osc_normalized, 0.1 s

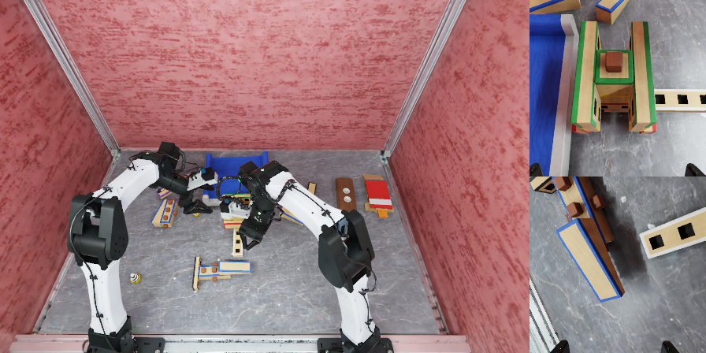R 263 -24 136, -25 28 -93, 87 -34 -34, 57. L 409 115 127, 0 -73 -68, -100 -4 4, 88. Camera -126 -62 893, 64 0 -77, 0 -100 0

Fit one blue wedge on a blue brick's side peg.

[-0.040, 0.043, -0.015, -0.042, -0.051, 0.082, -0.19, 0.000, 0.000, -0.003, 0.000, 0.000, 0.000, -0.86]
